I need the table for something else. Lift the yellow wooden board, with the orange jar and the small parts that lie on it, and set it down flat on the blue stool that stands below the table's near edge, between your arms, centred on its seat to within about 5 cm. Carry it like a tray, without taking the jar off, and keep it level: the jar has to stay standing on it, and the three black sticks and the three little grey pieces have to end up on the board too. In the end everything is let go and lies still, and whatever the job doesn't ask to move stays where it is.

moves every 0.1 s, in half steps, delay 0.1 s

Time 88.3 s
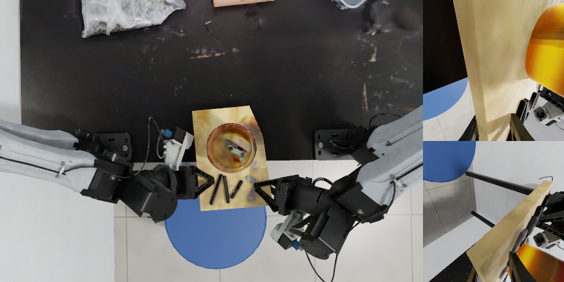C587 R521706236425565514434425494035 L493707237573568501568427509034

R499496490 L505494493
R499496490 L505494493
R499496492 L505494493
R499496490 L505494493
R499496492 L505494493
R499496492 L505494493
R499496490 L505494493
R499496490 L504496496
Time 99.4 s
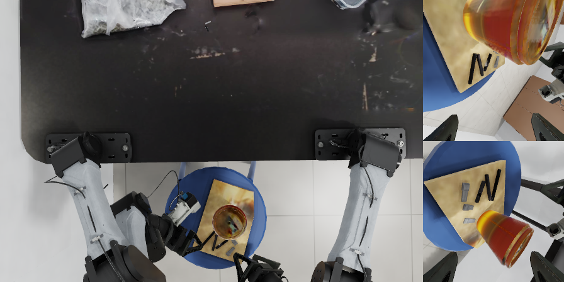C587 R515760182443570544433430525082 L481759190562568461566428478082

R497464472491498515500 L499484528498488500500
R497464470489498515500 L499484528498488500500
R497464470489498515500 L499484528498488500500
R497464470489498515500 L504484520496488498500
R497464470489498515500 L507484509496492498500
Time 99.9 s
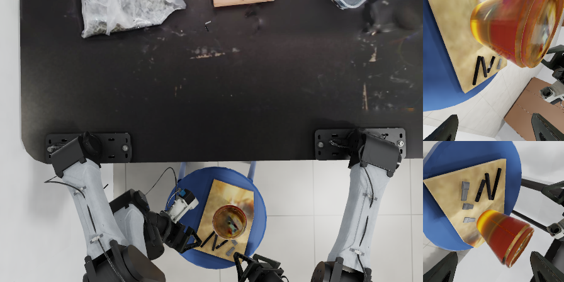C587 R515760182443570544433430525082 L479759193562569463567429478082

R497464470489498515500 L506490503496494498500
R497464470489498515500 L504492504
R495464472489498515500 L502494504
R490470481491500513500 L502496504
R491480493497500508500 L502496504
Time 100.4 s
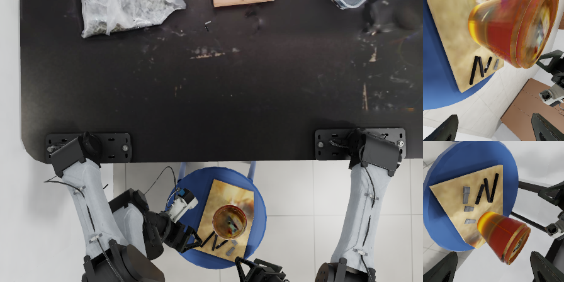C587 R516757178440569540436428528082 L480758193563568463567428481082

R494492501 L502496504
R494496503 L502496504
R494496503 L502496504
R494496503 L502496504
R496496502 L502496504
R494496503 L502496504
R494496503 L502496502
R496496502
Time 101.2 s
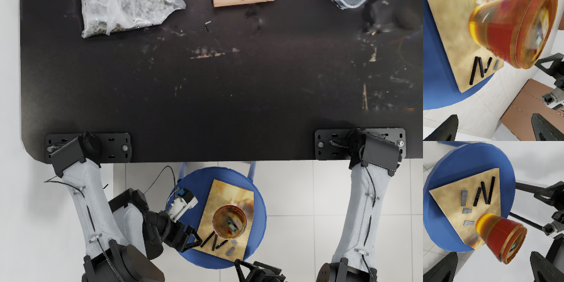C587 R516756178440569540437428528082 L480758193563568463567428481082

R496496502
R494496503
R494496503
R494496503
R496496502
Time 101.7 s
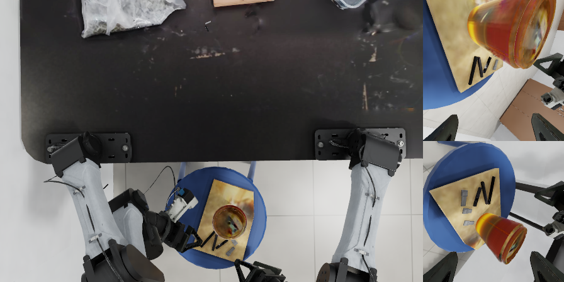C587 R516756178440569540437428528082 L480757193563568463567428482082

R496496502
R494496503
R494496503
R496496502
R494496503
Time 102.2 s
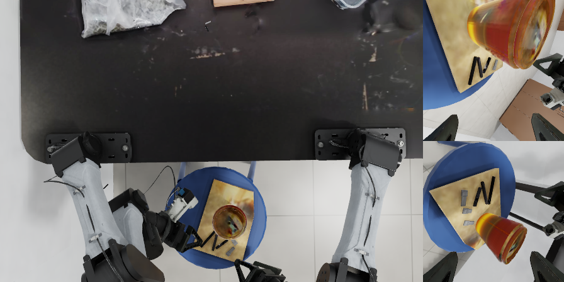C587 R516756178440569540437428528082 L480757193563568463567428482082

R494496503
R494496503
R494496503
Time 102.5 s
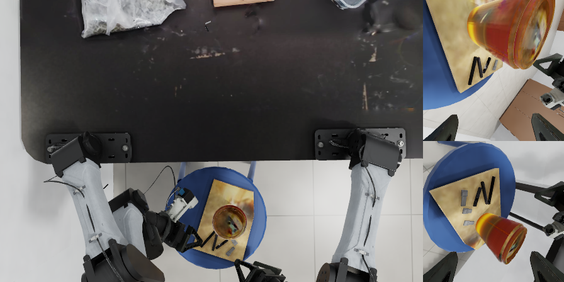C587 R516756178440569540437428528082 L480757193563568463567428482082

done
